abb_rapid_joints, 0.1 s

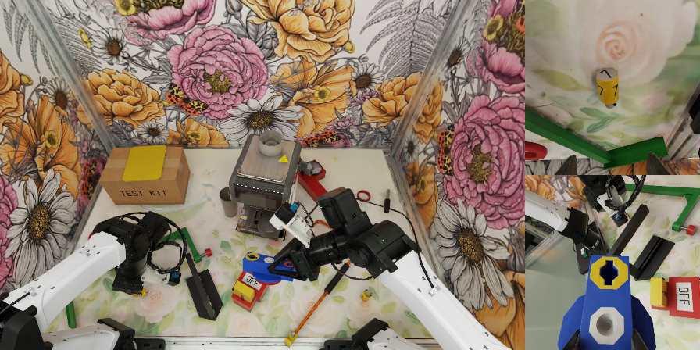R joints 33 58 64 -59 -47 -4, 127 -76 285, -5 83 -55, 78 -31 -55, 32. L joints -20 71 47 -75 -18 71, 153 301 102, -3 34 -94, -100 4 4, 51. Camera -124 -52 883, 64 1 -77, 1 -100 -1
T_ROB_R: MoveAbsJ [33.3,58.4,63.7,-59.2,-47.2,-4.1], vmax, fine, tool0;
T_ROB_R: g_MoveTo 32.3;
T_ROB_L: MoveAbsJ [-20.0,71.2,46.7,-75.1,-17.9,70.7], vmax, fine, tool0;
T_ROB_L: g_MoveTo 51.0;

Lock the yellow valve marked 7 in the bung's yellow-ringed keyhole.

T_ROB_R: MoveAbsJ [29.4,55.0,58.9,-57.8,-49.4,-20.5], vmax, fine, tool0;
T_ROB_R: g_MoveTo 0.0;
T_ROB_L: MoveAbsJ [-19.3,71.2,42.5,-69.6,-16.6,70.1], vmax, fine, tool0;
T_ROB_L: g_MoveTo 52.0;
